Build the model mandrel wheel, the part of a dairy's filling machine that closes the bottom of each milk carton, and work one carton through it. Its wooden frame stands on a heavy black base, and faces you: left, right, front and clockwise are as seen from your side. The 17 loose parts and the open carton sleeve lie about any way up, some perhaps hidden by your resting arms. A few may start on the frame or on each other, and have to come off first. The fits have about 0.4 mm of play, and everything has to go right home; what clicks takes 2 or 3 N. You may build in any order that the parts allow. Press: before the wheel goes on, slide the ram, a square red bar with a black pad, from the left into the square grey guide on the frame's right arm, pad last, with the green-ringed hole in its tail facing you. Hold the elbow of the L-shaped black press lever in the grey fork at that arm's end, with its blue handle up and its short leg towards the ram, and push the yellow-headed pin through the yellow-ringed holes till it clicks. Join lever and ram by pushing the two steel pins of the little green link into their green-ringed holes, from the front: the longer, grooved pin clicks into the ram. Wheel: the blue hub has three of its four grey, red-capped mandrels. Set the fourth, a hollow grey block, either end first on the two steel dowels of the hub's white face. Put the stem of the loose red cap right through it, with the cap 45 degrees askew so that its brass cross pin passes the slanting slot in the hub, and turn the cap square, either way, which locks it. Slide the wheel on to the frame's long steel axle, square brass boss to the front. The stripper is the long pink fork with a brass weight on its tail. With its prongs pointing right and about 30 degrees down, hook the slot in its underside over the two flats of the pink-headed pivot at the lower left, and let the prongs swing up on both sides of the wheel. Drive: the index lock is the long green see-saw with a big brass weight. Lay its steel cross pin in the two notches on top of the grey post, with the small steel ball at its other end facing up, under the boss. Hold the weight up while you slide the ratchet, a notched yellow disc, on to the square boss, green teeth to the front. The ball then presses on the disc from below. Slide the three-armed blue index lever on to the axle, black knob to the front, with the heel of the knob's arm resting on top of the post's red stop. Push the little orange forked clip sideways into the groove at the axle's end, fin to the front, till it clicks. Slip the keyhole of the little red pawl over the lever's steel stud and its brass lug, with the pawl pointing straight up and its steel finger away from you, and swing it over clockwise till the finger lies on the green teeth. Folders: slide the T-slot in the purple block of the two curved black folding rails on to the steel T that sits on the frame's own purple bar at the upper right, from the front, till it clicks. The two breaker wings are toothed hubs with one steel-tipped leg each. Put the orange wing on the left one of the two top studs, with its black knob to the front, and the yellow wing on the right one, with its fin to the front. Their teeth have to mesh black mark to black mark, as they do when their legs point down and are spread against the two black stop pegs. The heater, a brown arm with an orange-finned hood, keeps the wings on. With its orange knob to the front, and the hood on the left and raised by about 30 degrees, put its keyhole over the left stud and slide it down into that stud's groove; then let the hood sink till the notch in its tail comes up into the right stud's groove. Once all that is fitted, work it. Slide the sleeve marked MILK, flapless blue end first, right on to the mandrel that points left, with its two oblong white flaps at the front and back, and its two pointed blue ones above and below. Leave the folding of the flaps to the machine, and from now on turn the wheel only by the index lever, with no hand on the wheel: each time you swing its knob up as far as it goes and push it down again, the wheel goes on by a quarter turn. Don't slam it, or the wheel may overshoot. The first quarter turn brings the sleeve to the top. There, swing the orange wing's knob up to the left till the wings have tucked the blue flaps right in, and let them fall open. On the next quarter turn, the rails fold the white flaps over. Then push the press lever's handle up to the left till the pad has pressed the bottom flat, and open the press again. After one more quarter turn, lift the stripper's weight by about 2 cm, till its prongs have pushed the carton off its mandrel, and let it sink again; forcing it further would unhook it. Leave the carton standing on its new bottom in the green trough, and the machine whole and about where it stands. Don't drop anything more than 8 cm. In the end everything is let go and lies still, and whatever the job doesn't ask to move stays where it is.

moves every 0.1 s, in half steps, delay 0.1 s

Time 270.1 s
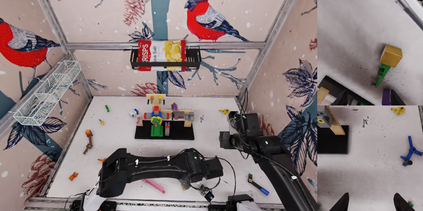C547 R568650343504581559600499495059 L525682314505595531420523445056

L477518453484536539500
L480530461486530533500
L475538475487520527500
L473540485491512520500
